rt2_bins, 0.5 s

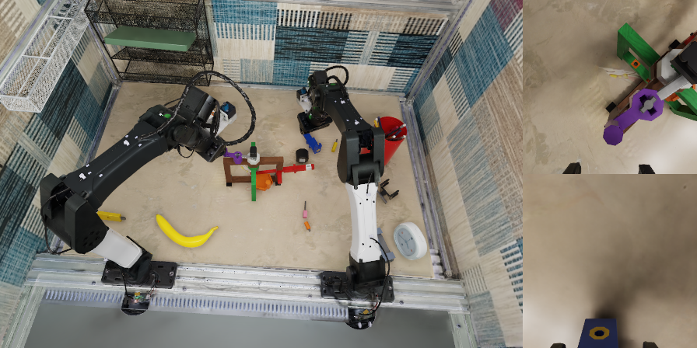R 521 -172 45, 23 12 -97, 45 -90 0, 44. L 306 105 213, 38 -31 -87, -63 -77 0, 33. Camera -184 -28 946, 49 1 -87, 6 -100 2

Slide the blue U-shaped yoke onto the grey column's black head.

0 129 128 125 128 128 128 129 128 128 128 128 128 128 159
